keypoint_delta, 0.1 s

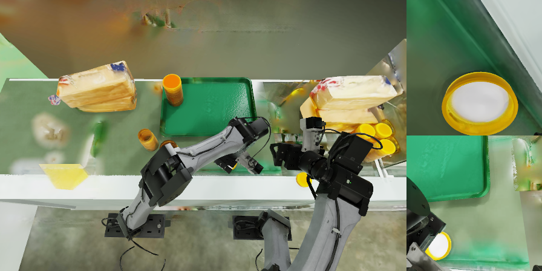R 265 585 206, -20 74 64, 97 24 2, 90. L 118 760 225, 0 100 0, -60 0 -80, 91. Camera 813, 2 92 39, 100 -2 0

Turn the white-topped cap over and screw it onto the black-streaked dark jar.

R500499500497498501505499501 L504522498504495481511502487
